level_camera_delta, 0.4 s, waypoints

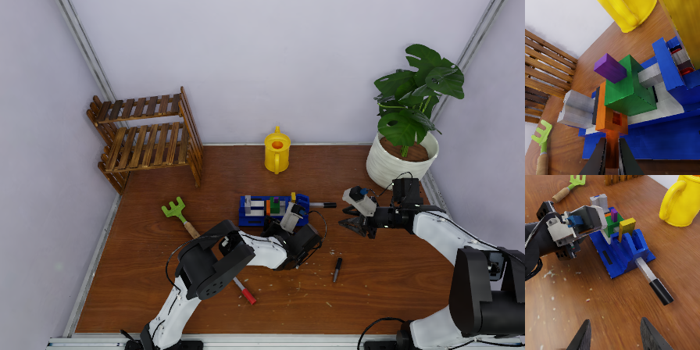R 233 755 444, -76 56 34, 42 1 91, 44. L 12 837 484, -34 35 87, 71 71 -1, 12. Camera 882, -1 78 63, 100 1 0

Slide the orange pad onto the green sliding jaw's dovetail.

R500500500500500500500 L502500504500501499497
